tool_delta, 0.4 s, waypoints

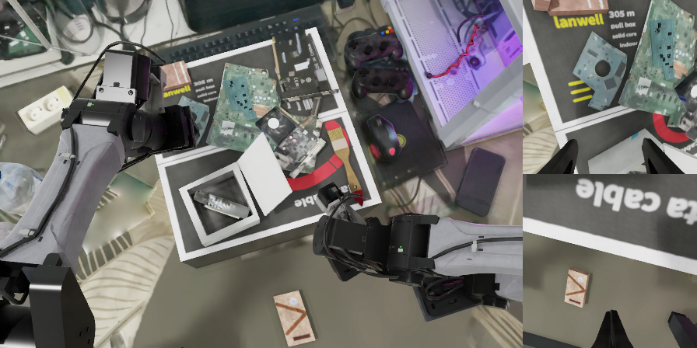R 141 813 86, -20 97 14, 86 11 50, 0. L -145 742 271, 27 93 27, 95 -30 10, 61. Camera 1038, 0 97 26, 100 0 0

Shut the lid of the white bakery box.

R566492440510506496500 L549502505479512547507
